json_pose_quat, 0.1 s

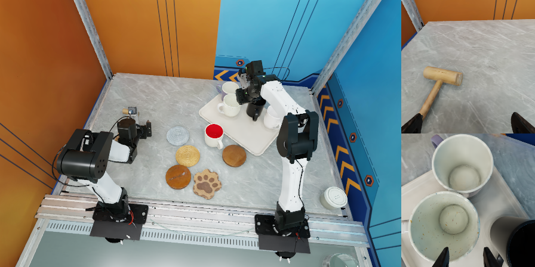R 518 -147 125, 47 18 -86, 36 -93 0, 35. L 381 321 66, 91 14 -40, 12 -99 -7, 93. Camera -192 10 867, 56 2 -83, 8 -100 3
{"right": {"position": [0.518, -0.147, 0.125], "rotation": [0.047, -0.948, -0.177, -0.259], "gripper": 0.035}, "left": {"position": [0.381, 0.321, 0.066], "rotation": [0.063, -0.835, -0.033, -0.546], "gripper": 0.093}}

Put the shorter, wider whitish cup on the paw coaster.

{"right": {"position": [0.522, -0.145, 0.126], "rotation": [0.049, -0.945, -0.177, -0.272], "gripper": 0.036}}
